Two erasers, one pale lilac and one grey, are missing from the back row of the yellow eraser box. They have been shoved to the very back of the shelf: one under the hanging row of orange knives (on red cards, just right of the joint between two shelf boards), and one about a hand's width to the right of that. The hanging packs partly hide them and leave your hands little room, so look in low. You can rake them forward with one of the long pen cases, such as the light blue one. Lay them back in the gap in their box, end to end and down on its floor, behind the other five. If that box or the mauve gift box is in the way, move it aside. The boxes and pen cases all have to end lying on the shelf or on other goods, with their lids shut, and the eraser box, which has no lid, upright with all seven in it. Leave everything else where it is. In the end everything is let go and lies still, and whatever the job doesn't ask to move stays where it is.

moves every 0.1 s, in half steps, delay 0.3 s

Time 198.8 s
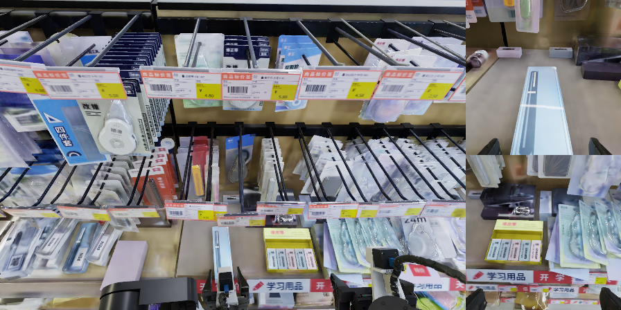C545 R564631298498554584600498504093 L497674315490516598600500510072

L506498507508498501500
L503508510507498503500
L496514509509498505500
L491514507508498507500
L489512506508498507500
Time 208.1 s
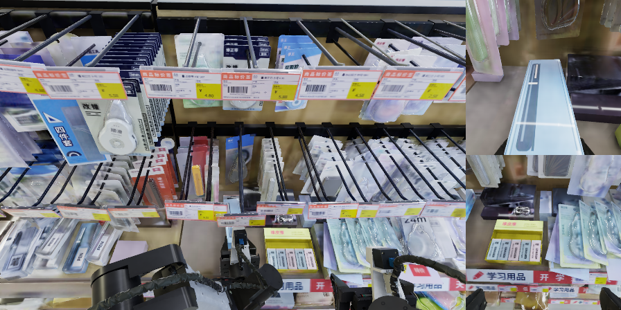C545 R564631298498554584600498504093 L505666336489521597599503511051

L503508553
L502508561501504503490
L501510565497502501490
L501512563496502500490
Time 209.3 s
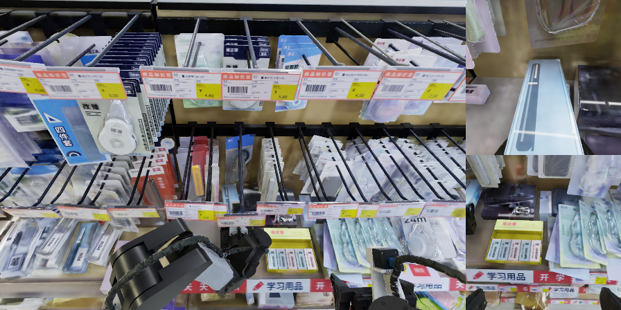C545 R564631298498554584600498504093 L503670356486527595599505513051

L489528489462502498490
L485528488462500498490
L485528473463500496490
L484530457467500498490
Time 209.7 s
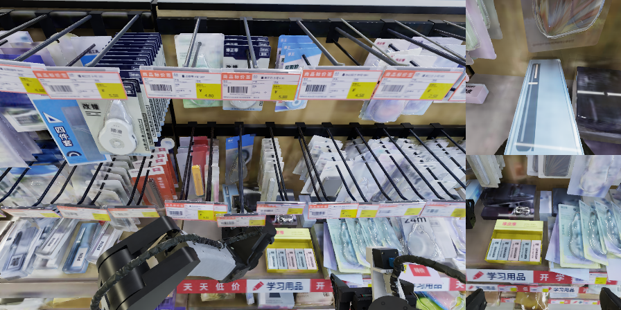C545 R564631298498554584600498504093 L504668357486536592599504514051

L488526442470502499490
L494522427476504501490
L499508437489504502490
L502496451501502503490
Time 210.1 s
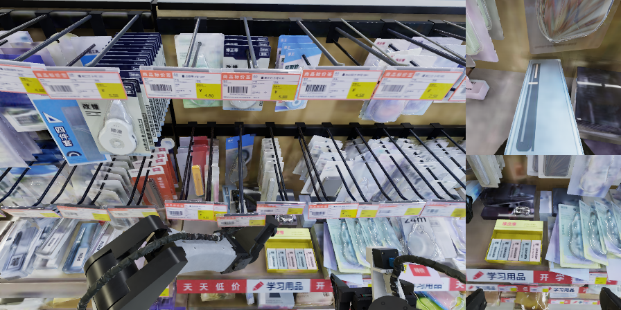C545 R564631298498554584600498504093 L504666357486544589599501515051

L501488460514504503490
L502478462524506505490
L498482482524506505490
L496484509520504504490
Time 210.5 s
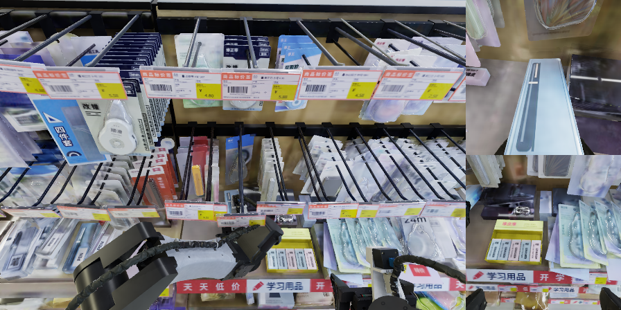C545 R564631298498554584600498504093 L505665350488547588599500513051

L484504537507498505490
L476530551495496507490
L479536537491496507490
L491532524484498502490
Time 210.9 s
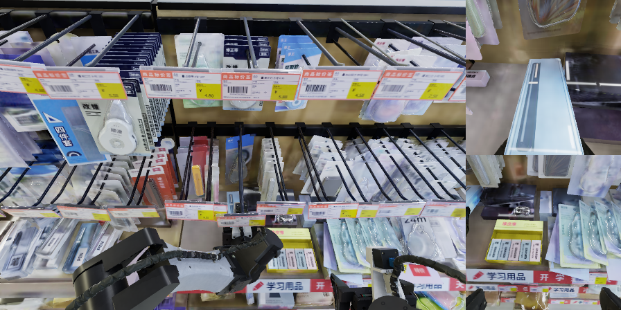C545 R564631298498554584600498504093 L506665348491540591600503509051

L499520513478498496490
L500518494476498495490
L494520476475496497490
L489518446479498498490
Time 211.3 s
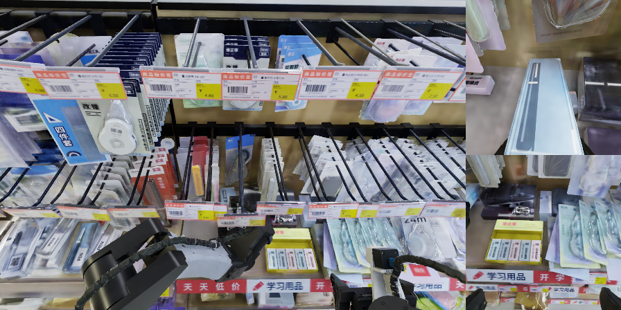C545 R564631298498554584600498504093 L502668355487543590599505512051

L489516425480500501490
L478516401480504503490
L470518390483506504490
L463522408484504507490
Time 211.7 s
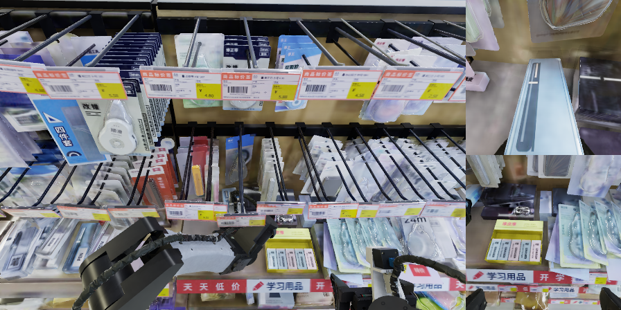C545 R564631298498554584600498504093 L504667354487548587599501514051

L457522412486504508490
L453522411486504508490
L455522416487504510490
L456518414490506509490
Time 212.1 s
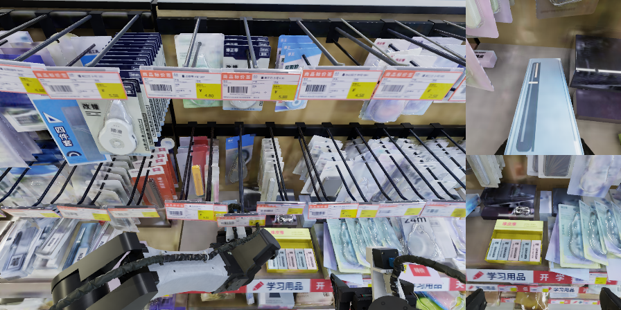C545 R564631298498554584600498504093 L503666341492552585600500510051

L457514412492506510490
L457504419501504509490
L460494433508500507490
L463484451523496507490
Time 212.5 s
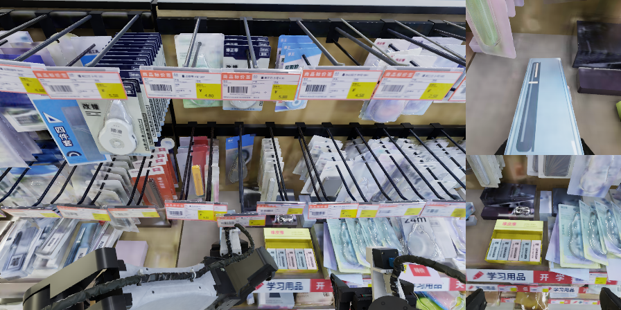C545 R564631298498554584600498504093 L500665330495553585600499506051

L468474462534494507490
L451474466538494508490
L435476468538494508490
L410482478532494506490
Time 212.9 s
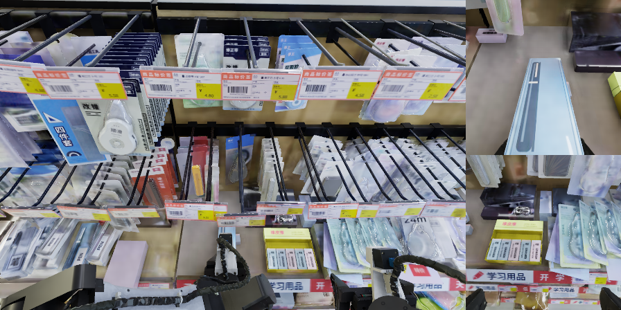C545 R564631298498554584600498504093 L498664320499550586600500501051

L401484485526496504490
L413486492521496502490
L425486501517498500490
L430490509513498499490
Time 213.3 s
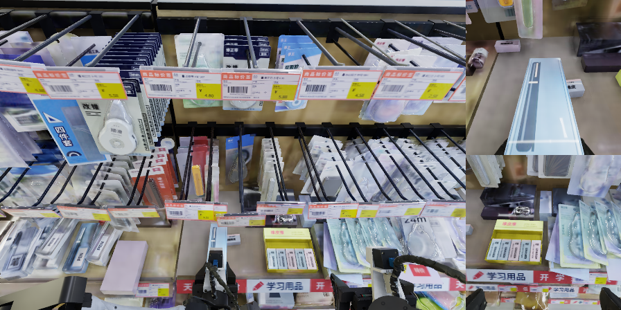C545 R564631298498554584600498504093 L490663315499539592600503500051

L440492522513498501490
L459492533511500500490
L486494542508504501490
L502494546506508500490
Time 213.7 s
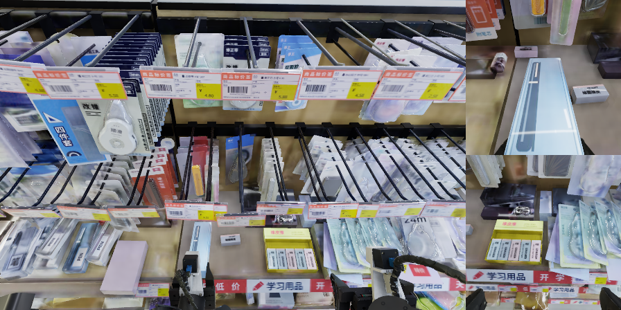C545 R564631298498554584600498504093 L479662314499533594600499501051

L510492551507512498490
L514492553508514497490
L513494537508514497490
L511496528505510498490
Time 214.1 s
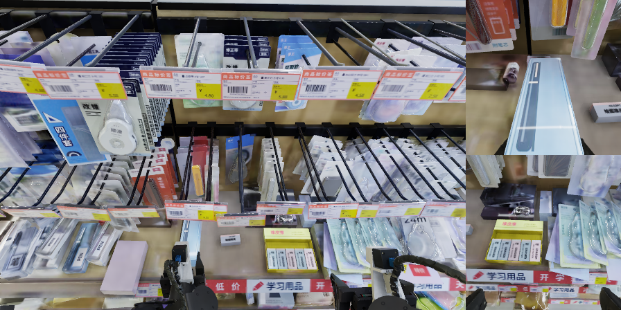C545 R564631298498554584600498504093 L474662322497530595600499504051

L505500521503506499490
L495506519501502503490
L492508516
L495506513500502500490
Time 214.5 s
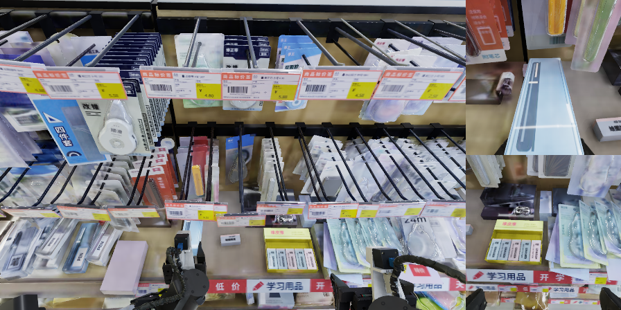C545 R564631298498554584600498504093 L474662328499528596600500501051

L495506513500500500490
L493506512
L493506512499500502490
L496502509
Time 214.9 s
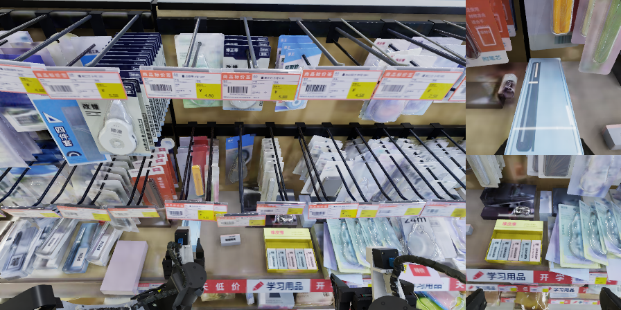C545 R564631298497554584600498504093 L472663331497529596600502502051

L500498504
L504496501
L504496501
L504496501
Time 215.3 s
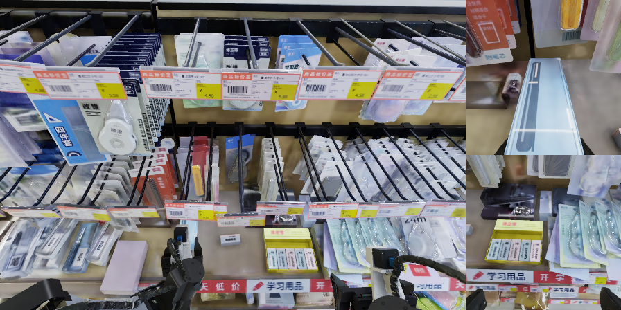C545 R564631298497554584600498504093 L470665333495530595600504504051

L502496501
hold
hold
hold
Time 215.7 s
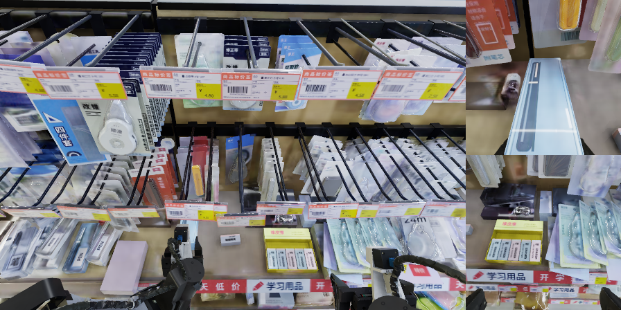C545 R564631298497554584600498504093 L471665333496530595600504503051

hold
hold
hold
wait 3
L499504497
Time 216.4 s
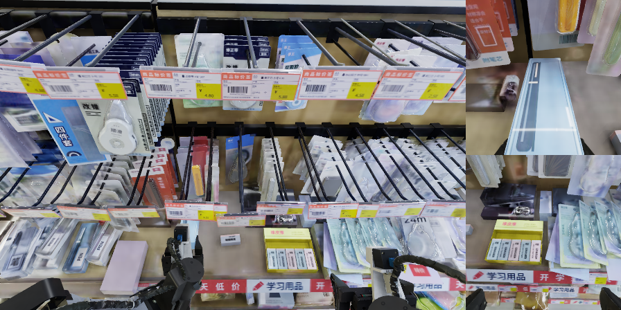C545 R564631298497554584600498504093 L471664333497529595600503503051

L502496505505500498490
L508488514509502493490
L507490520510502495490
L507494522510502495490
L508500529509504499490
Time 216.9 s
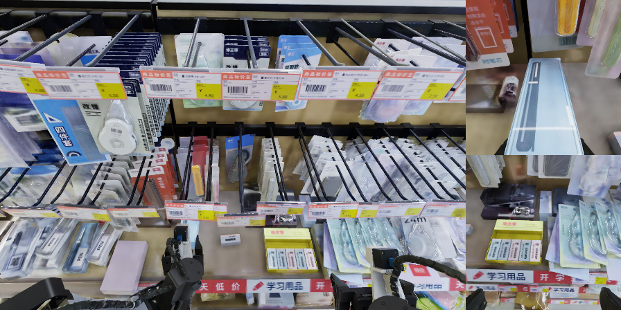C545 R564631298497554584600498504093 L471664334497528596600502503051

L508502533509506499490
L508502546509506499490
L508498557510504497490
L512494567510504497490
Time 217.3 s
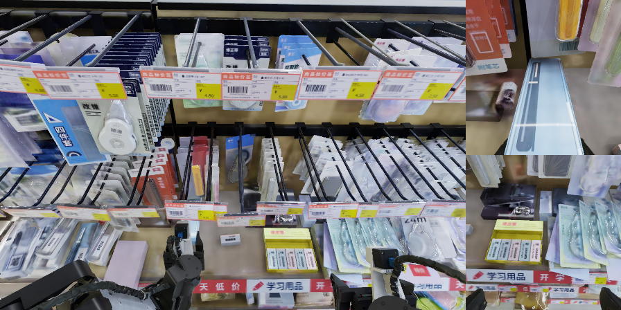C545 R564631298497554584600498504093 L471665337497526597600502503051

L515490572512506496490
L511508566503504499490
L504530562495502502490
L505526543487502501490
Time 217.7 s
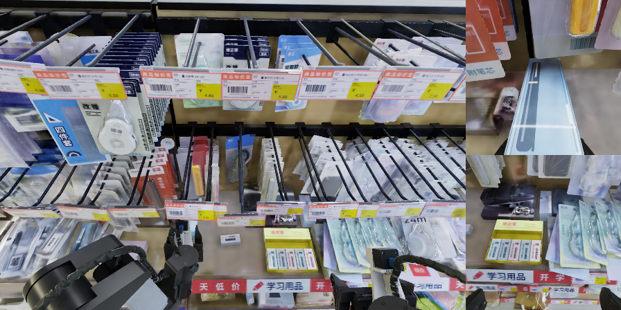C545 R564631298497554584600498504093 L469668345495525597600504504051

L507520526482504502490
L509514510478504500490
L508516501474504501490
L507520498470502499490
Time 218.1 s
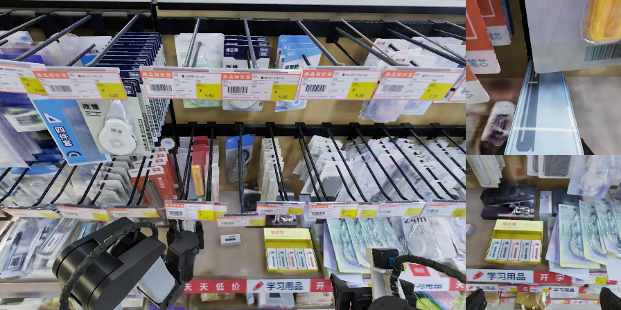C545 R564631298497554584600498504093 L469671354494527596600504505051

L505524498468502500490
L503530497466502500490
L500536494463502501490
L496534494463498501490
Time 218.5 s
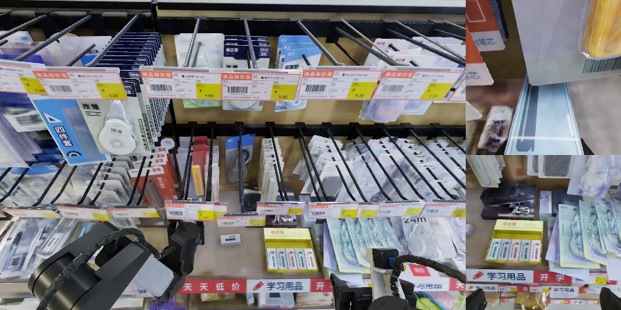C545 R564631298497554584600498504093 L469669356495533594600504504051

L493530495463496501490
L489532472465494501490
L485532449469490503490
L486534421471486502490
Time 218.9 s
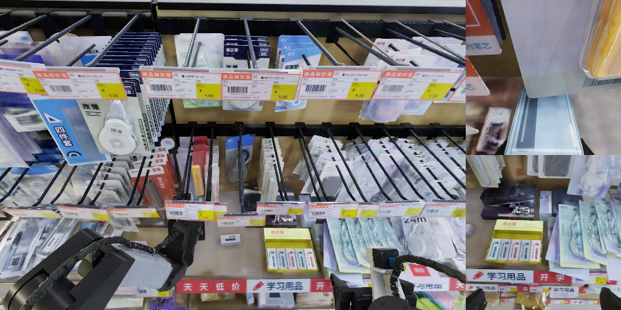C545 R564631298497554584600498504093 L470668357495541591600503504051

L487536402474482505490
L495538391476482506490
L499540388478480507490
L489540412479482509490
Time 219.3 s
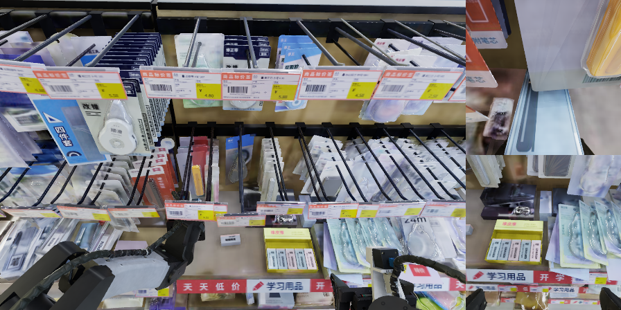C545 R564631298497554584600498504093 L470666353494547588600500507051

L489540412481482510490
L491538406483482511490
L491536419482486512490
L494532421485486511490
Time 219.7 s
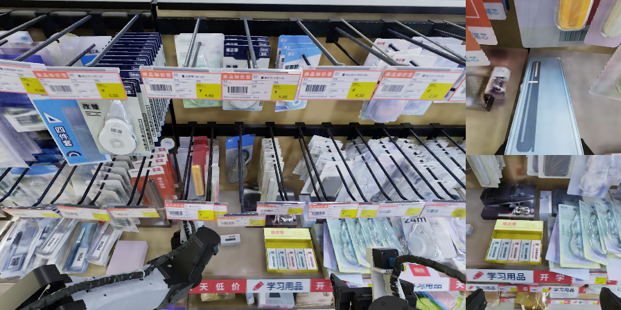C545 R564631298497554584600498504093 L474666341491549587599498512051

L497528419483486511490
L510526414485492511490
L517522419485496511490
L498514439493492512490
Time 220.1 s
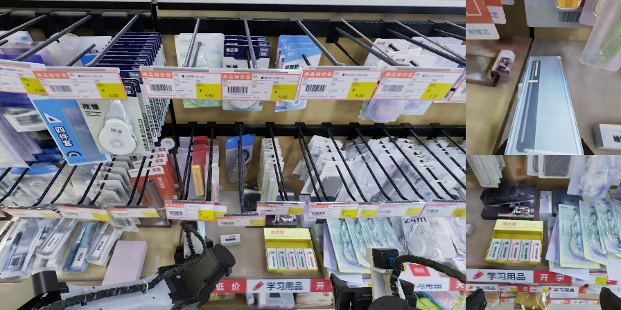C545 R564631298497554584600498504093 L478666331487549586599498517051

L483506457499486514490
L478488463512488513490
L483470466525492514490
L477466470532496512490
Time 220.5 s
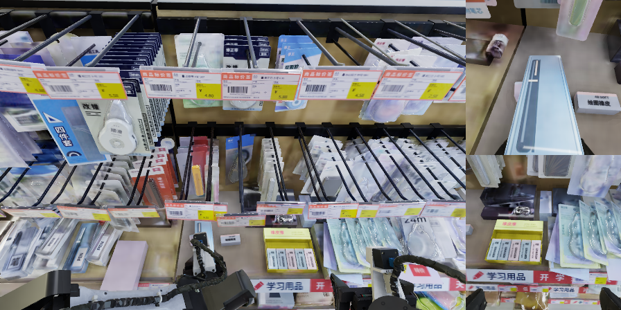C545 R564631298497554584600498504093 L484666322487550586599498517051

L471464480538496513490
L440480494536492512490
L411498502530490516490
L421498504523490513490
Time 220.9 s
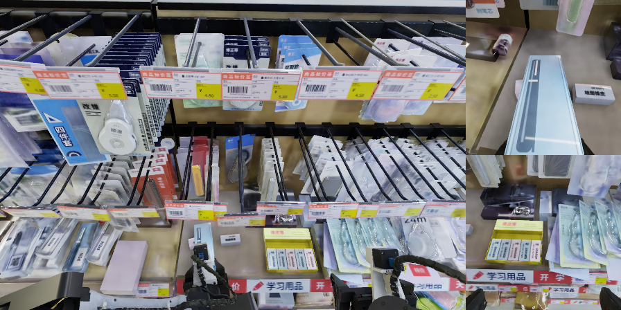C545 R564631298497554584600498504093 L485664316486544589598496517051

L427488510527488502490
L427486512530484495490
L425490510527484496490
L431504505526482504490
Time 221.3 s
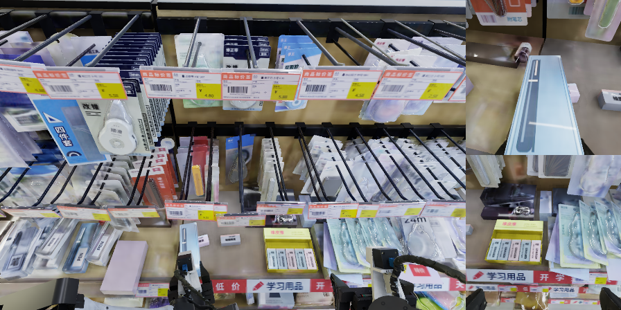C545 R564631298497554584600498504093 L475666315482535592598497520051

L443514503524482509490
L444522502520482514490
L452522501518484515490
L468516500516488513490
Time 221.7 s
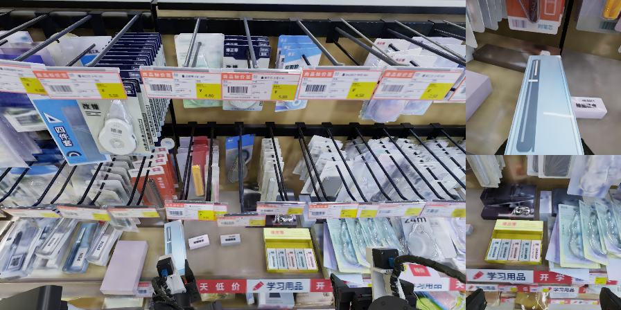C545 R564631298497554584600498504093 L464669316477527593596491527051

L475514499516490513490
L477508499515492512490
L475504497512494513490
L478500496509496514490
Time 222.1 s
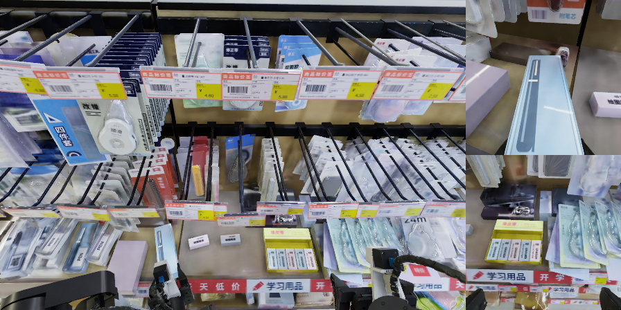C545 R564631298497554584600498504093 L459675316470523592595497532051

L479500494508496518490
L479502494507496520490
L479506494505498521490
L483504493504500519490
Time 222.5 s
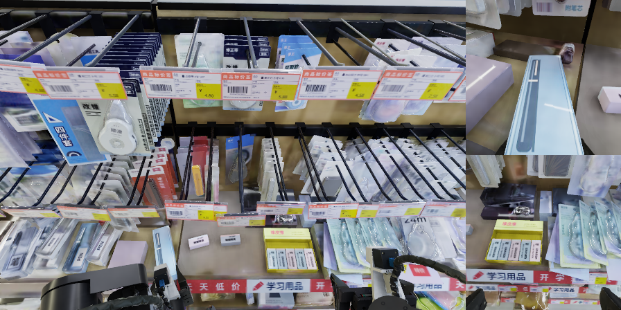C545 R564631298497554584600498504093 L457678316468521592594498534051

L489500496501500513490
L487498495499500513490
L487498495499500514490
L487498495499500514490
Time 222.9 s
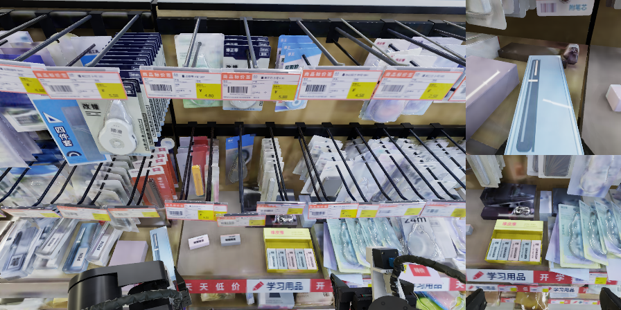C545 R564631298497554584600498504093 L456679316466517592594501535051

L487500495499500514490
L487498495499500514490
L488498493499500514490
L488500493499500514490
L487498495499500514490
L487498495499500514490
L487498495499500514490
L487500495499500514490
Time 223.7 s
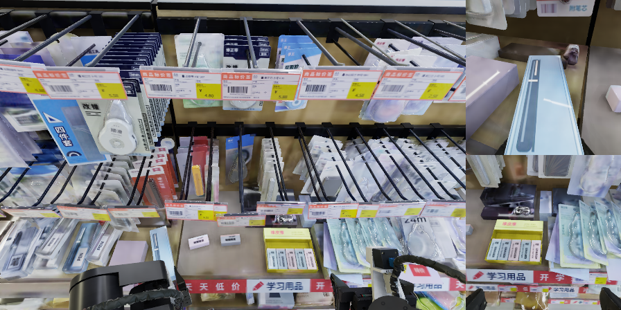C545 R564631298497554584600498504093 L456679316465517592594500535051

L487500495499500514490
R476494517503500508483 L488500493499500514524
R450490534508500514483 L488500493499502514524
R436486544511502517490 L487498495499500514521
R425498550509500516500 L486494492495500517500
R419508552506498513500 L485490490492502520500
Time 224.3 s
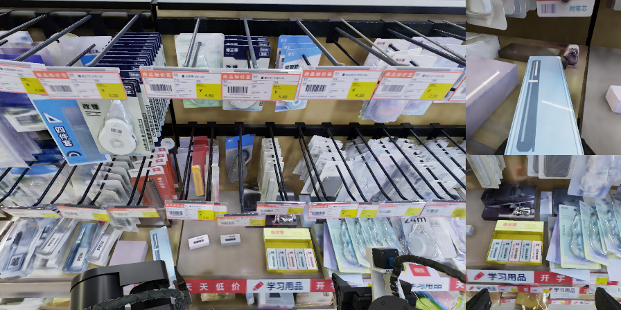C545 R563630298497554584600499504081 L456679316465517592594500535062

R414518555505496510500 L487486489490502520500
R434512543503498510500 L487488490491502518500
R435516541504498512500 L490484487487504516500
R435522541506500513500 L491480486485504518500
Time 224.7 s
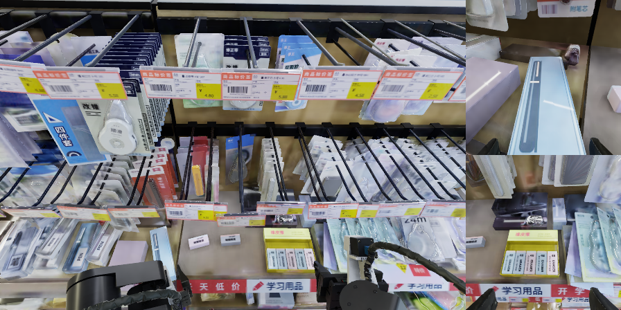C545 R554632305496552585600502504076 L455679316465517592594502535073

R428538547505498510500 L492472486483504515500
R445526537503500510500 L490480487485504518500
R448524535506500513500 L481484488479500520500
R443528536507498516500 L477484487473498520500
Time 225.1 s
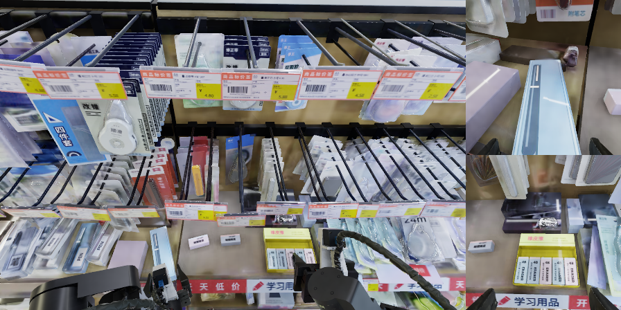C545 R545637311494552585600503505076 L456676315466520592594502534073

R437550540504498512500 L477478489468498516500
R449536532503498510500 L476484491475498516500
R446528535505498510500 L466492489469498520500
R442526540506498513500 L462498487461498523500
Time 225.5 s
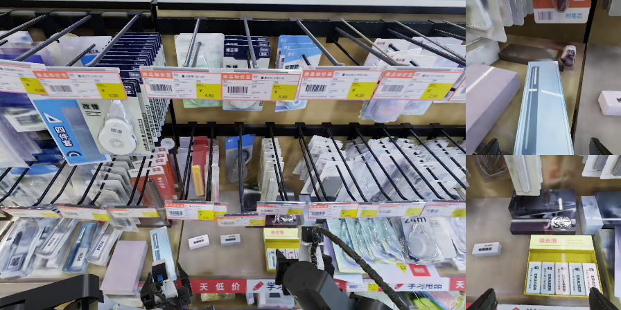C545 R537644316493552585600504505076 L457672315467528590594501534073

R439536541505498510500 L464492488459496518500
R433538545502498507500 L465486486456502513500
R429528550503498508500 L461488478452506513500
R432518549505498508500 L460492476453508512500
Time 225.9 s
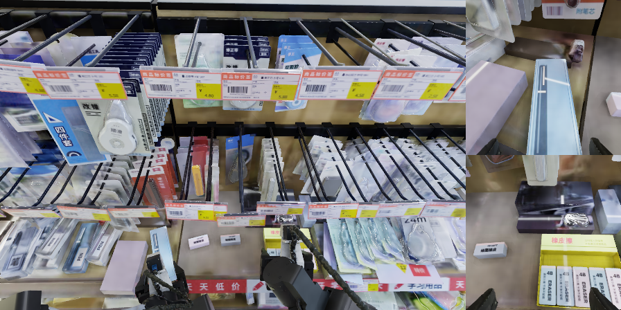C545 R530652321493553584600504506076 L454670315465539585593503536073

R428514552503496508500 L465488469453516510500
R425508555503496508500 L465484463455520506500
R424500556503496510500 L467484459455524504500
R417496560502496511500 L467480459463524501500
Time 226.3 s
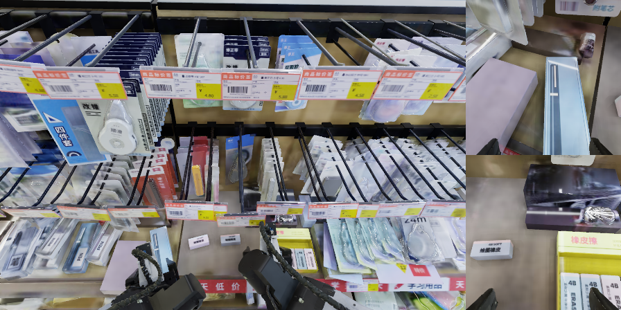C545 R521662327495557582600498507076 L450666315467553578593504537073

R415498559500496511500 L465484456468526500500
R416504555496494509500 L468486455470528499500
R440500539499496508500 L480494462476524501500
R462510532495498507500 L484496468479522505500
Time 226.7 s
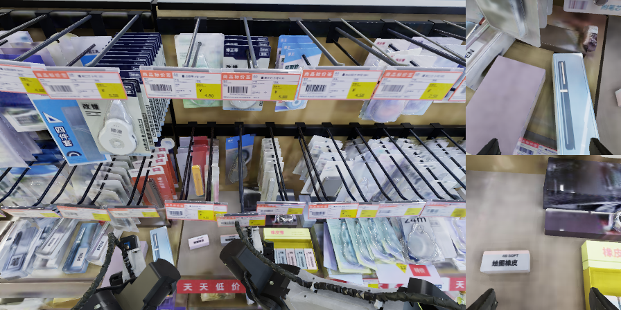C545 R512667334495560580600497508076 L445661312476564573595500531073

R476518527492500503500 L486500475481520504500
R480528529491502501500 L476494478487514501500
R483520521493500502500 L487492484491514501500
R483506515 L494494487493514502500
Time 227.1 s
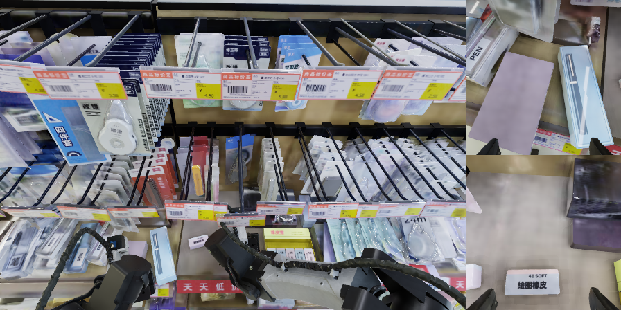C545 R504669339494562578600498509076 L440659309483569570597499525073

R487494512 L496494488495512502500
R487492510 L489492489497506503500
R490494509 L488490491497504501500
R492494510 L490492492497504501500
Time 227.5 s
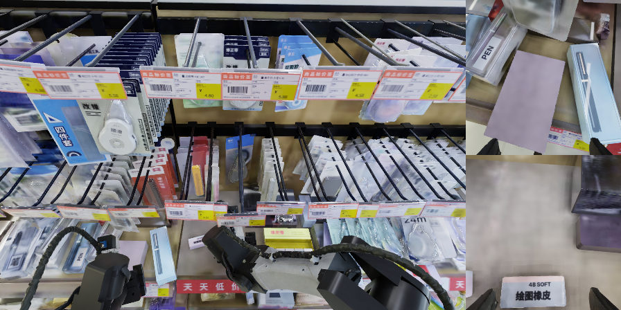C545 R503673341496566575600496509076 L436658307483571569597500524073

R493494508 L490490494498502499500
R493494508 L491488496500502500500
R493494508 L497488497
R493494508 L503486499
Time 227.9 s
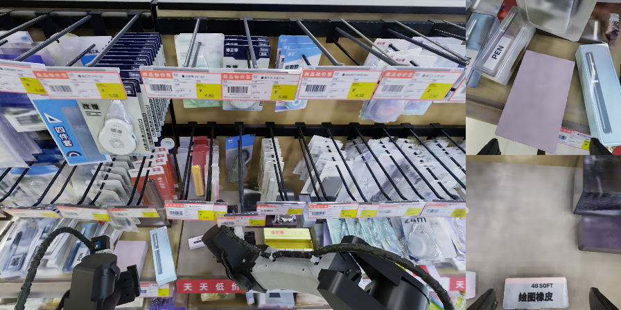C545 R502673341495566575600497509076 L433658307481571568597501526073

R493494508 L506486500503506499500
R493494508 L506486500
R493496506 L504484500
R497500503 L504486500
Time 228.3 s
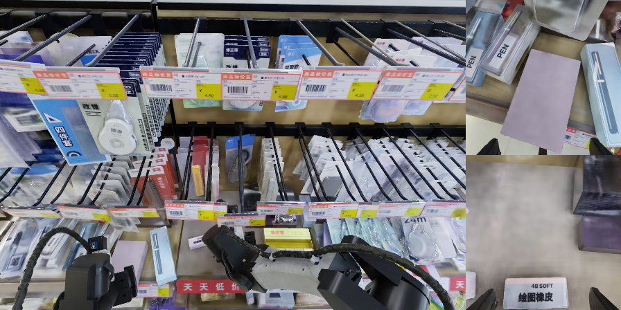C545 R502673342495566575600497509076 L432658306481572567597501526073

L503484499
L503486499
L503486499
L503486499
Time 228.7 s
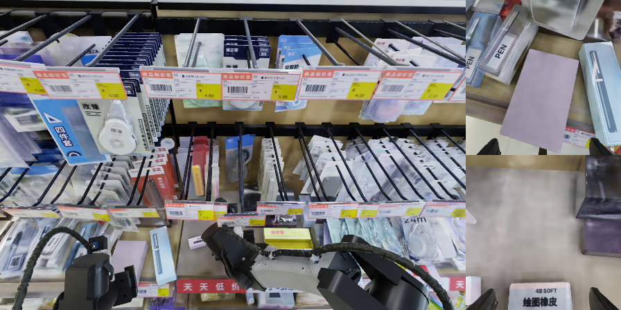C545 R501672342494565575600499509076 L432658306482572567597501525073

L503486499
L503486499
L503486499
L503486499
R497508501498498499500 L503486499
R494514500496498500500 L503486499
R493520502491496501500 L503486499
R492518503491496501500 L503488499
R494516504493498502500 L503494497
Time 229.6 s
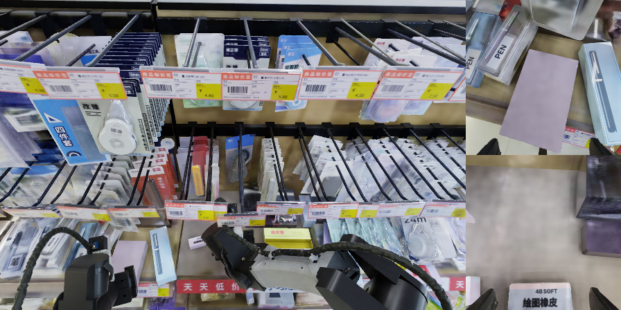C545 R501673343494566575600499509076 L432658307482572567597501525073

R495516502494498500500 L501498496
R497518503494498500500 L501500496
R498516506494500500500 L501500496
R499510504 L501500496
